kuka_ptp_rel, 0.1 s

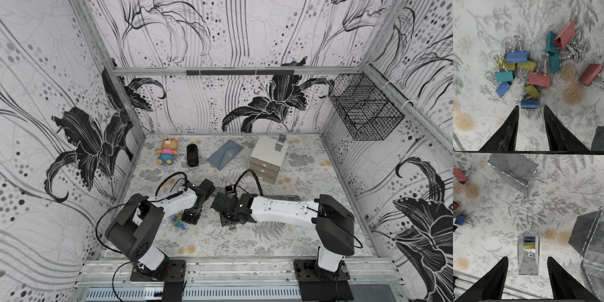R joints 66 104 73 -43 13 51, 192 33 82, 32 15 -93, 25 -97 -6, 60. L joints -33 91 47 -49 -11 -111, 209 212 30, 8 23 -97, 97 -22 3, 37. Camera -123 51 882, 64 0 -76, -1 -100 0

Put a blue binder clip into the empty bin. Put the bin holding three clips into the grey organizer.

R: PTP_REL {A1 0.16, A2 1.24, A3 0.03, A4 0.28, A5 0.21, A6 0.41}
R: GRIP(60.4)
L: PTP_REL {A1 -0.11, A2 0.07, A3 -0.12, A4 -0.07, A5 -0.07, A6 0.00}
L: GRIP(36.5)
